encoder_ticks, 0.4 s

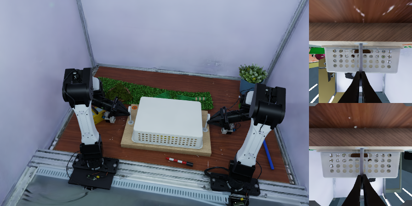R joints -9 104 56 -63 -63 68, 258 -194 98, -3 90 -43, -100 -3 1, 8. L joints 13 101 52 -64 62 -66, 245 211 99, 3 -90 -42, 100 4 -1, 7. Camera -440 -13 882, 70 9 -71, 15 -99 1
1944,3232,2691,1329,1331,2817,8,2200,3201,2645,1319,2751,1302,7

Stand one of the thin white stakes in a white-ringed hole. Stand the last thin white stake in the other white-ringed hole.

1945,3247,2687,1338,1335,2812,0,2199,3213,2637,1339,2748,1300,0
